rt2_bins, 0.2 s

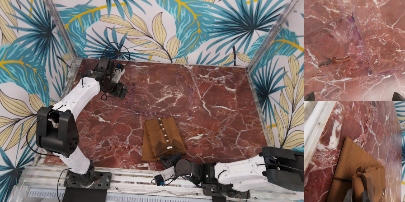R 98 -19 56, 47 70 -54, 56 23 79, 11. L 401 217 152, 45 -17 -88, -35 -94 1, 93. Camera -126 31 884, 54 1 -84, 5 -100 2

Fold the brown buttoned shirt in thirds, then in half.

0 128 146 130 134 128 128 255 128 128 128 128 128 128 0
